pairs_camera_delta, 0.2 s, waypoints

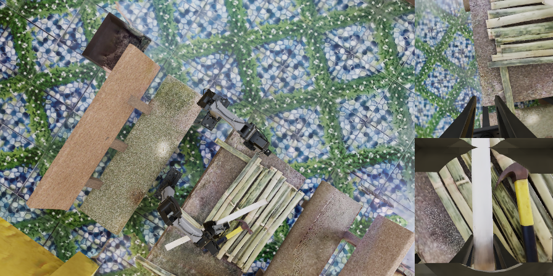R 56 497 1917, 42 -18 89, 40 92 -1, 33. L 267 35 1822, 30 28 91, -68 74 -1, 33. Camera 2012, -2 0 -100

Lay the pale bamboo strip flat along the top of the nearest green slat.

R: position x=+9 y=-50 z=-12 rotation rx=+1.7 ry=+1.4 rz=-10.1 grip=-33 | L: position x=+0 y=+13 z=+12 rotation rx=-0.3 ry=+1.7 rz=+0.6 grip=-6
